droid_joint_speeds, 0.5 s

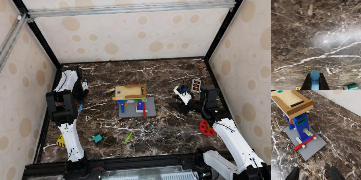R joints 6 55 41 -26 -35 -27, 273 -180 201, 56 64 -52, 75 -66 0, 47. L joints 4 128 106 -81 -4 16, 376 345 59, -22 5 -97, -20 -98 0, 13. Camera -113 46 927, 54 -4 -84, -7 -100 0

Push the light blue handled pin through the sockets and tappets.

[0.00, 0.00, 0.00, 0.00, 0.00, 0.00, 0.50, 0.03, -0.47, 0.07, -0.26, 0.28, -1.19, 1.00]
